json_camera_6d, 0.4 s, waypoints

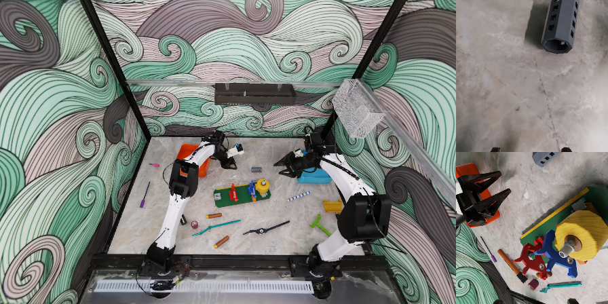R 230 76 845, -66 27 70, 55 81 20, 44. L 36 74 1043, 64 49 59, 21 63 -75, 42. Camera 887, 1 -65 -76
{"right": {"position": [0.230, 0.076, 0.845], "rotation": [0.512, -0.523, 0.681, 0.553, 0.808, 0.205], "gripper": 0.044}, "left": {"position": [0.036, 0.074, 1.043], "rotation": [0.736, -0.606, -0.300, 0.210, 0.627, -0.750], "gripper": 0.042}}

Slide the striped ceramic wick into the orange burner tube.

{"right": {"position": [0.227, 0.077, 0.842], "rotation": [0.497, -0.518, 0.697, 0.546, 0.810, 0.213], "gripper": 0.044}, "left": {"position": [-0.020, 0.044, 1.009], "rotation": [0.667, -0.710, -0.225, 0.333, 0.554, -0.763], "gripper": 0.035}}
